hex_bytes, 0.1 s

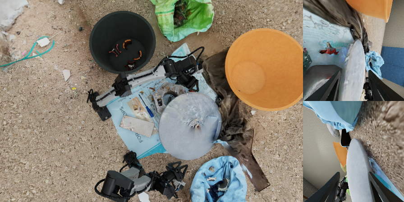R 187 1032 -262, 80 33 50, -41 91 6, 63. L 243 945 188, 65 61 -46, 39 -78 -48, 64. Camera 1121, 0 99 12, 100 0 0

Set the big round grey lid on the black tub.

8008788407F97FB80355B7DB7B28657F27E47F5549
